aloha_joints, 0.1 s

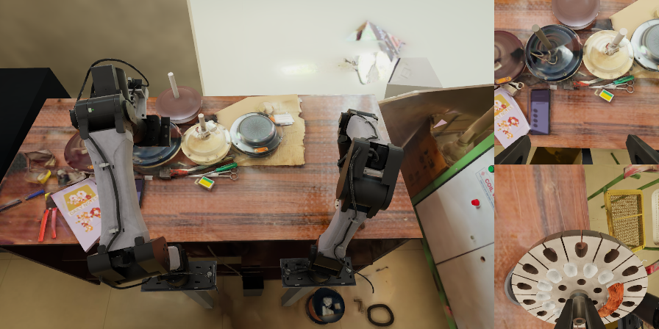R joints -17 104 74 -86 25 82, 196 -327 104, -51 -27 -81, -86 12 50, 12. L joints 12 76 100 -85 6 10, 273 244 322, 49 1 -87, 1 -100 0, 92. Camera -165 12 898, 52 -2 -86, -3 -100 0
[0.212, 1.326, 1.743, -1.477, 0.108, 0.175, 1.00, -0.292, 1.823, 1.297, -1.508, 0.431, 1.439, 0.13]

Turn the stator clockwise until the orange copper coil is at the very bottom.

[0.212, 1.326, 1.743, -1.477, 0.108, 0.175, 1.00, -0.298, 1.764, 1.298, -1.522, 0.429, 0.827, 0.00]
